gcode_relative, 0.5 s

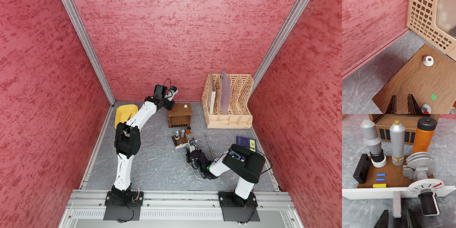R 288 -63 26, 82 29 -49, 34 -94 1, 24. L 539 49 203, 58 -49 -65, -65 -76 0, 17. Camera -119 63 891, 63 -1 -77, 0 -100 1

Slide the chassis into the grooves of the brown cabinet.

T1 G91 G1 X9.4 Y1.3 Z-6.8 A-0.5 B0.4 C-0.3 S23.1
T2 G91 G1 X-0.2 Y0.1 Z1.2 A-0.1 B-0.2 C-0.1 S16.1
